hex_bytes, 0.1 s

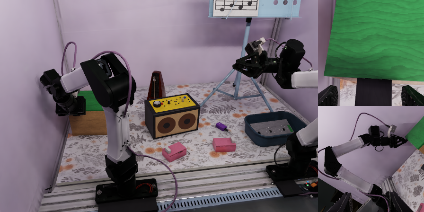R 290 343 859, -100 -4 -5, -6 78 62, 30. L -338 549 859, -7 75 66, 99 0 11, 53. Camera 688, 0 52 85, 100 -1 0

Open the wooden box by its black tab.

800800800800800800ADB7FD8038068058077FA6CF
